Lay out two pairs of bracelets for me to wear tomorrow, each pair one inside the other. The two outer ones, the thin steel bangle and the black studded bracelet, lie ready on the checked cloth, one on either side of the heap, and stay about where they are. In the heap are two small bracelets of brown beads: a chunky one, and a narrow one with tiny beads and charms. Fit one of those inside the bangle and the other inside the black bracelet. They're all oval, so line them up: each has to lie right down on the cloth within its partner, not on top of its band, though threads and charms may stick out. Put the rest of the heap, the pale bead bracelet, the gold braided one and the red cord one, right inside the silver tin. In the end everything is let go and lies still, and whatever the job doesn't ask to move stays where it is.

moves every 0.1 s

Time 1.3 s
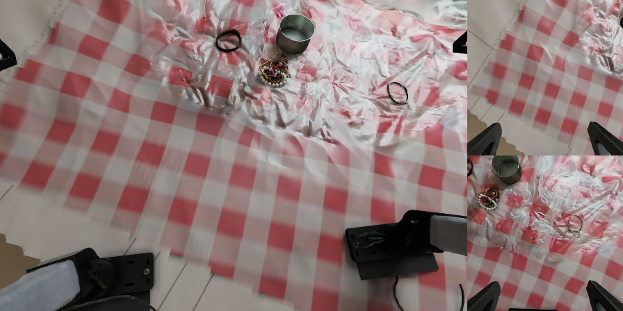C570 R599565320492589544599502514092 L425561301492588548599502512092

R492507505499502500460
R483514510499504501460
R470525519497508502460
R463532527497513502461
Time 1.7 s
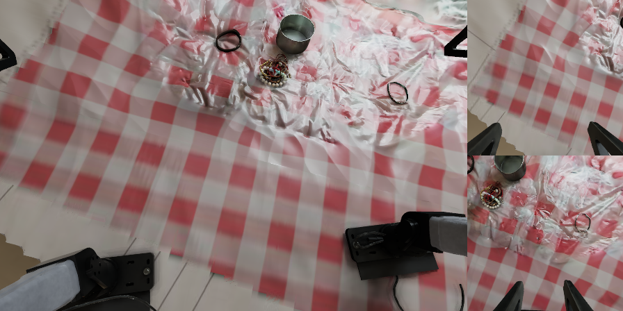C570 R592570322491591540599503514034 L425561301492588548599502512092

R457537535497519503471
R455541540497524503490
R455540541497528503500
R456539541498530503500
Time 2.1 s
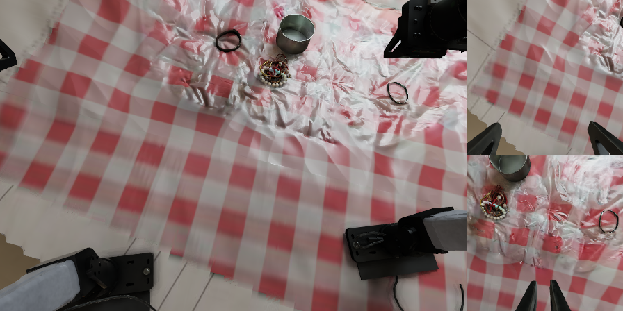C570 R576585332496594533600505497015 L425561301492588548599502512092

R459536538499530503500
R460529537500530503500
R462523536502528503500
R463521534502526502500
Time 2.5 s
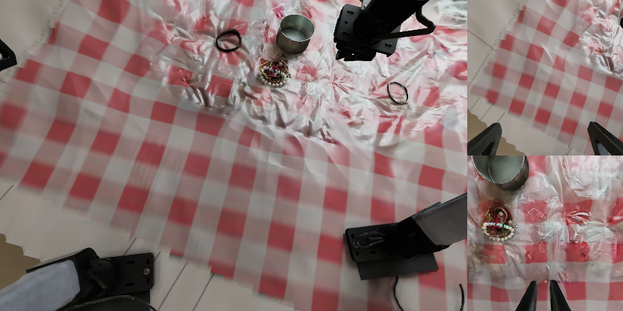C570 R562598342503596527596505473015 L425561301492588548599502512092

R465523529501524501500
R466524527500522500500
R468524524500520500500
R470525521499519499500
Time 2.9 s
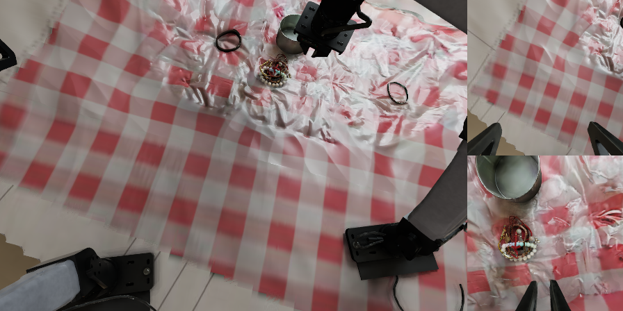C570 R549607352506596527589507455015 L425561301492588548599502512092

R473525518498517498500
R475526515497515497500
R482530509496513496500
R488532505495511495500
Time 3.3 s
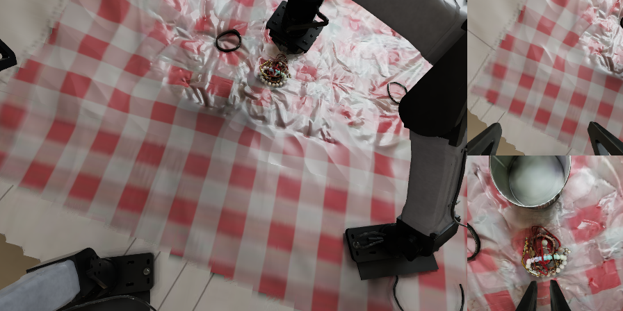C570 R539615360507596527582510444015 L425561301492588548599502512092

R498530499495508495500
R504525497496505495500
R507516494497503495500
R506511495497502496500
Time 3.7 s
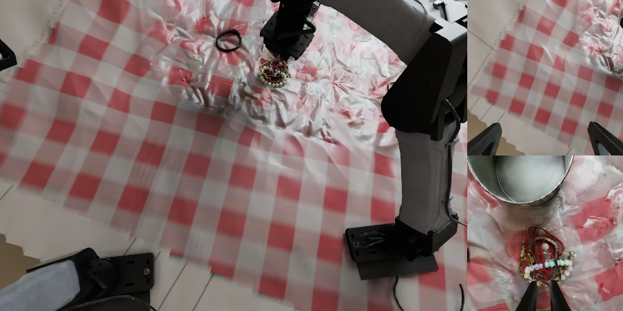C570 R538621360509597524580507440015 L425561301492588548599502512092

R505508496498501496500
R505507497498501496500
R504507497498501496500
R504507497499501496500
R504507498499501497500
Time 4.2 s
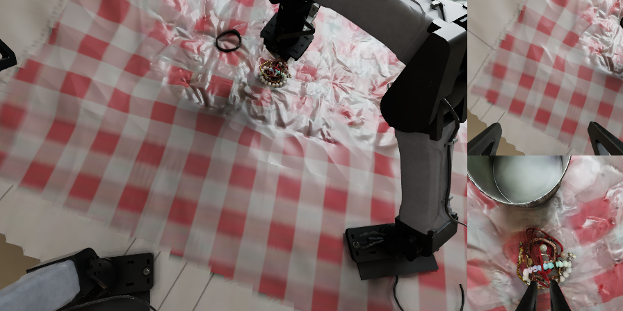C570 R538622360511597524579506440015 L425561301492588548599502512092

R503505498
R502504497
R501504497
R501503497
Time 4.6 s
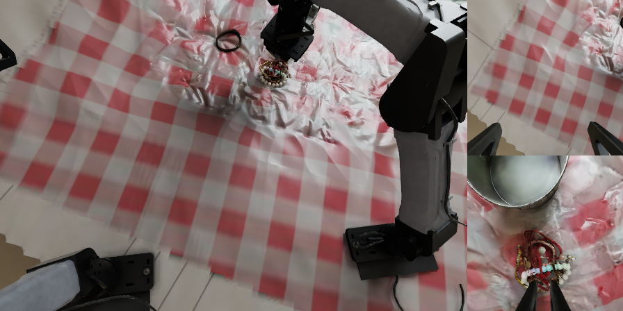C570 R539623361512596524579505439015 L425561301492588548599502512092

R500502497
R500501497
R500501498
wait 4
R505505501497499501500
R510511503496498501500
R512514504495498502500
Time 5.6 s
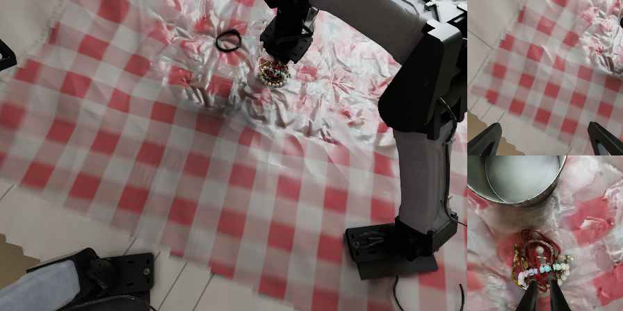C570 R539624360513597522580503440015 L425561301492588548599502512092

R512514505495498503500
R507511507496498504500
R502509507498498504500
R498508506499498504500
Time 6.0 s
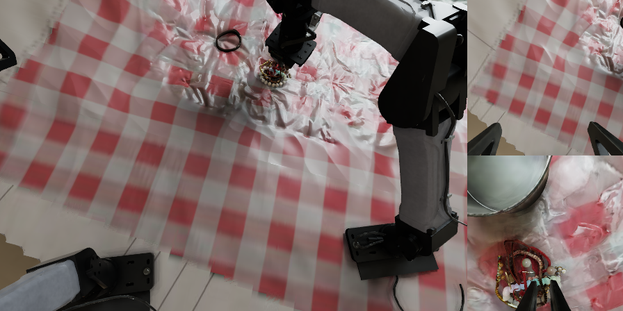C570 R543628360514598517580499440015 L425561301492588548599502512092

R497507506499498503500
R498509508499498503500
R498511509499498503500
R498508510500499504500
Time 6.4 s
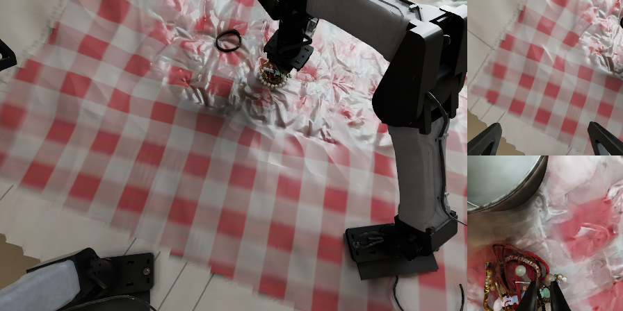C570 R543633359515598513580496440015 L425561301492588548599502512092

R498504511501499504500
R497499512502499505500
R497498512503499505500
R497497512503500505500
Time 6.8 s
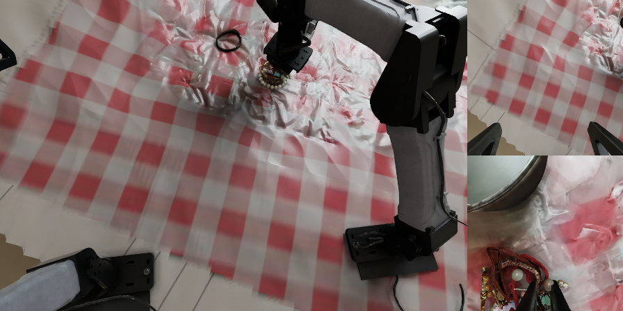C570 R543634359515598513580495441015 L425561301492588548599502512092

R497498512503500505500
R498498511502500505500
R498498511502500505500
R498498509502499504500
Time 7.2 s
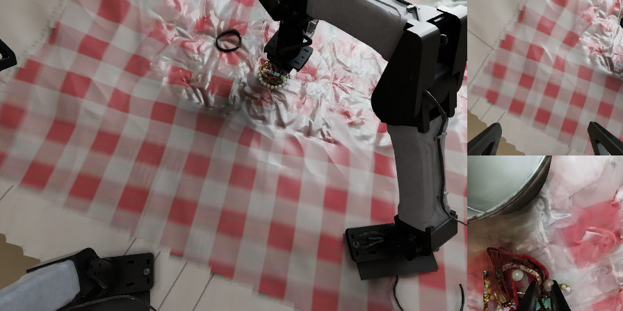C570 R543634360513598513580497440015 L425561301492588548599502512092

R497497507502499503500
R497497505
R497497503
R498498502
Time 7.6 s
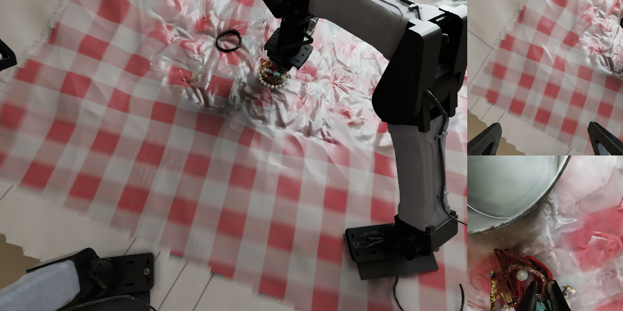C570 R543634362511598515581500441015 L425561301492588548599502512092

hold
hold
hold
hold
R500500499500500499485
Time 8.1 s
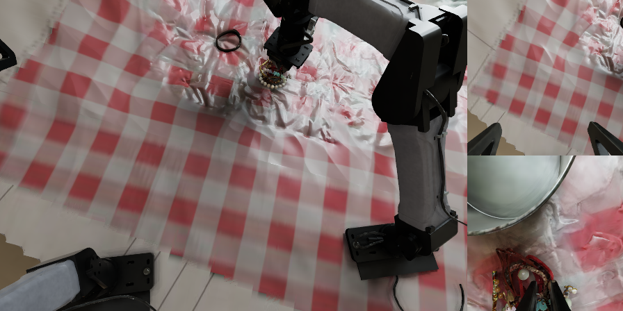C570 R543634362511598515581500441009 L425561301492588548599502512092

R500500499500500499485
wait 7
R502500499
R502500499
R502500499
hold
hold
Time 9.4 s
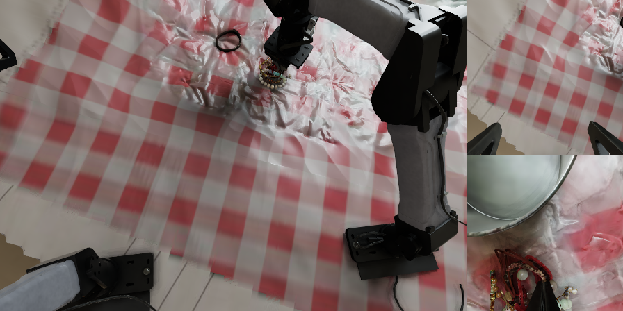C570 R543634362511598516581500441002 L425561301492588548599502512092

hold
R500492498500500500499
R499484497502500501499
R499473496504498501499
R499461496506496502499
R499449497509489501499
R497438499512482501499
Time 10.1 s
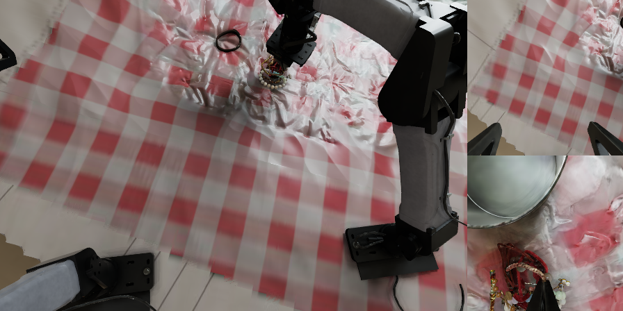C570 R544629362511598518583501444002 L425561301492588548599502512092

R501435513515471498499
R505437527518463495499
R514454547518455490499
R520467563519450486499
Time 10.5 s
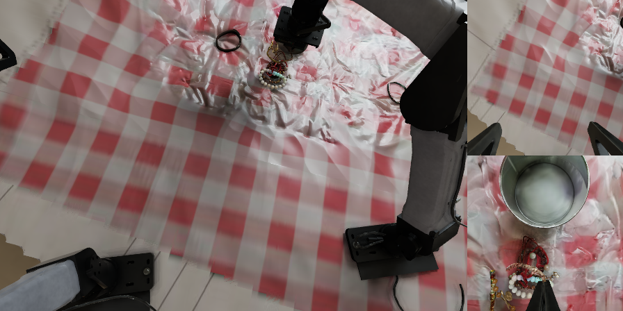C570 R546617367508595530597499476002 L425561301492588548599502512092

R526474574519450483499
R524481580520452482499
R515494569516460484499
R509505556512468486499
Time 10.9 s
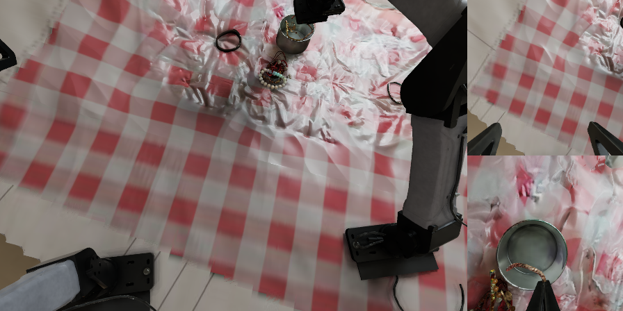C570 R556615387507589545598485516002 L425561301492588548599502512092

R501502537509479491499
R496493525508486496499
R494485518508492500499
R494483517508495502499
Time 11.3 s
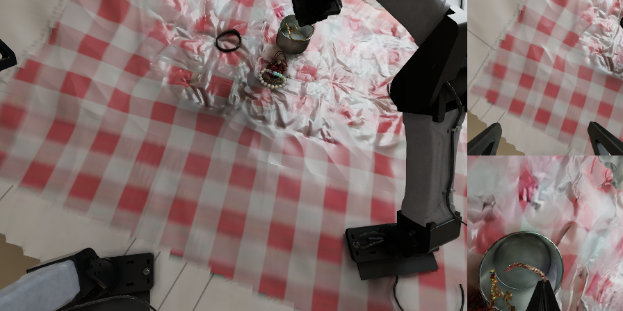C570 R557618391507588546593478528002 L425561301492588548599502512092

R494486515508497503499
R495488514507498503499
R496491511506499503499
R497493508504499503499
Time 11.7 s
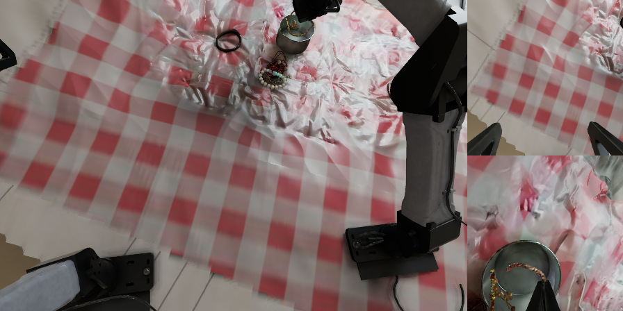C570 R556616393506586550593477529002 L425561301492588548599502512092

R498494505502499502499
R499496502
R498497501
R499501499
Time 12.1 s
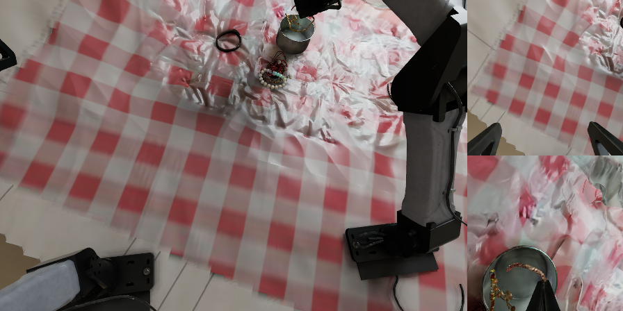C570 R556614395504585553593477529002 L425561301492588548599502512092

R499503498
R500504497
R500504498
R500504498
R500504498
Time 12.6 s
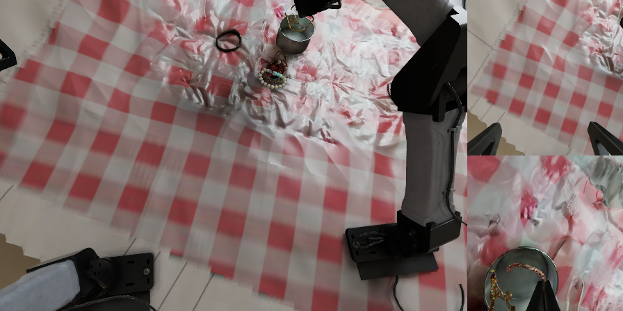C570 R555614395504585553593478529002 L425561301492588548599502512092

R501503497
R501502497
R500501497
R501501498
R501501498
R500501498
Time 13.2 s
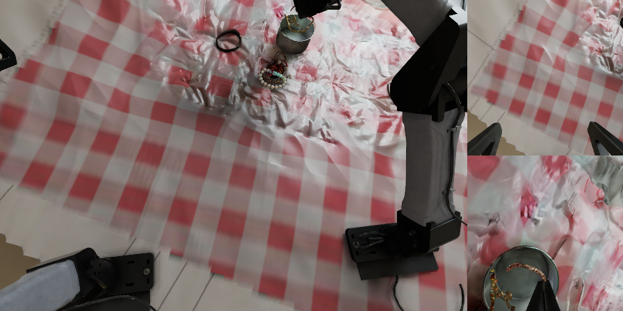C570 R556614395504585552593478529002 L425561301492588548599502512092

hold
hold
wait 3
R501510500499500500499
R502521500498500499499
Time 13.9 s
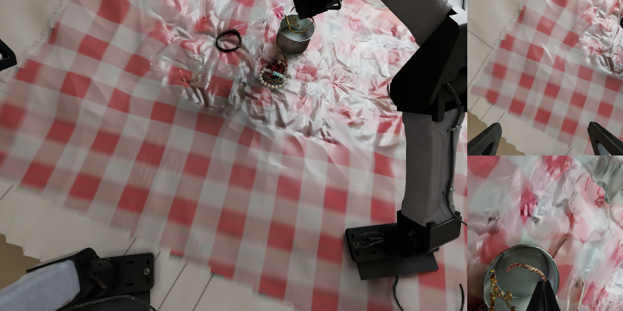C570 R556615394504586551593478529002 L425561301492588548599502512092

R502531500496500499499
R502540501495500499499
R501538503496500499499
R501534504
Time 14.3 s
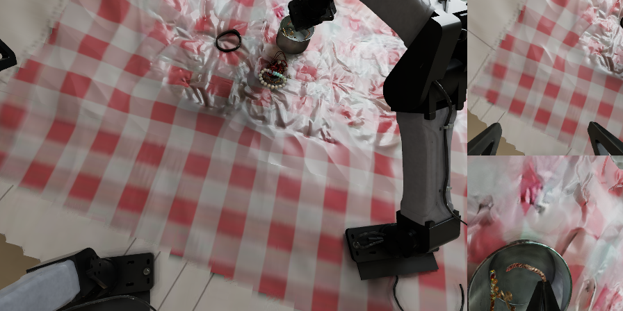C570 R556625393506589545592478531002 L425561301492588548599502512092

R501525505499500500499
R501519506
R500513506
R501507506
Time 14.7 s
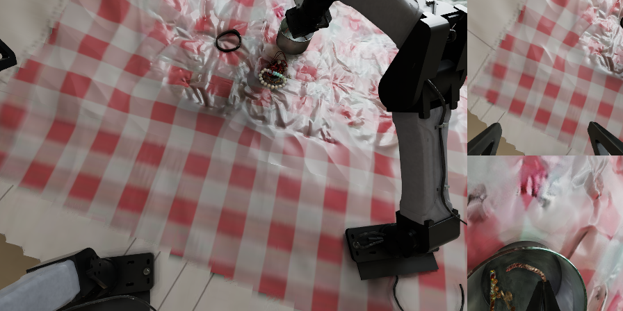C570 R556630393506590544592478532002 L425561301492588548599502512092

R501505506
R501505505
R501505504
R501505504
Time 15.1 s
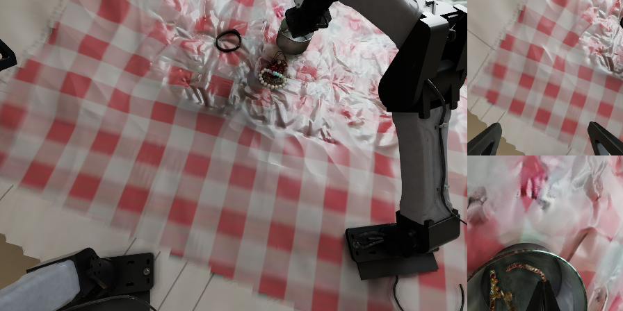C570 R556630393506590544592478531002 L425561301492588548599502512092

R501505504
R501502503
R500501502
hold
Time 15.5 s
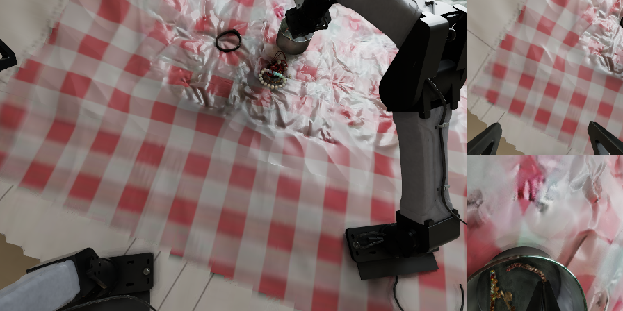C570 R556631394506589545593478531002 L425561301492588548599502512092

hold
hold
hold
R500500500499500499514
R500500500499500499511
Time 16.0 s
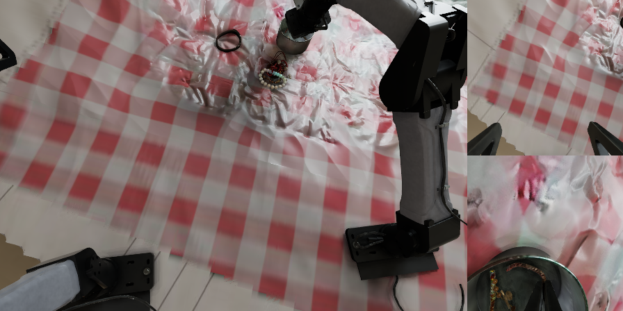C570 R556631394506589545593478531008 L425561301492588548599502512092

R500499500499500500507
R500497499
R500494499
R500495499
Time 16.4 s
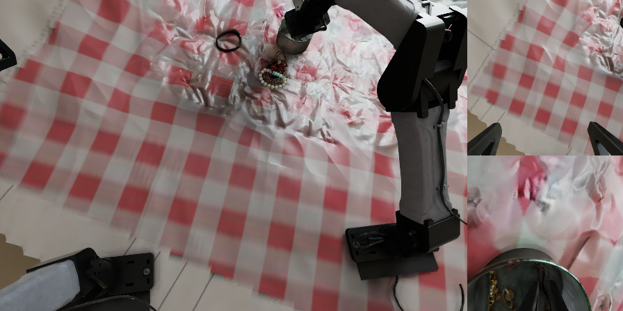C570 R556632395506589545593478531012 L425561301492588548599502512092

R500487499501500500500
R501480498502500500500
R501473498503500501500
R500464499505500501500
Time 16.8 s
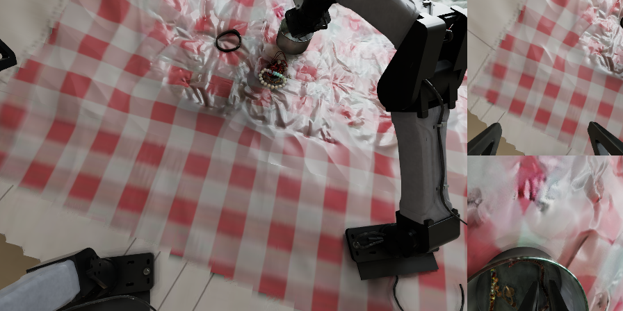C570 R556631394506589545592478531012 L425561301492588548599502512092

R499453498507500502500
R498442497509500503500
R496439491509500503500
R494446483507501503500
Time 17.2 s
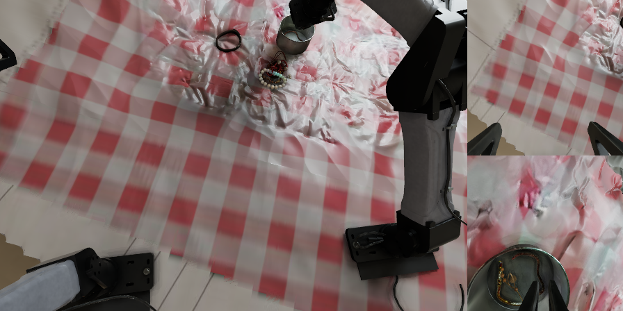C570 R556621394504587549593478530012 L425561301492588548599502512092

R491464470499503504500
R487479460493505506500
R481493445484509509500
R479500433477512511500
